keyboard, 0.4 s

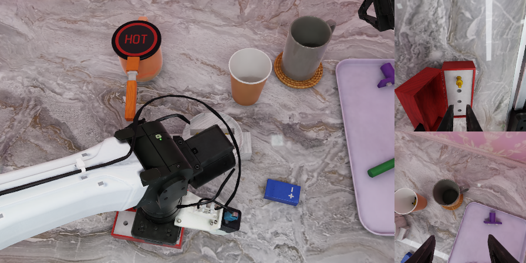R 275 463 441, -17 84 52, 95 -1 32, 64. L -70 641 158, -6 100 -3, -18 -4 -98, 15. Camera 723, -2 89 45, 100 2 0

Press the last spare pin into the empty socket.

L> a2 f2 s5
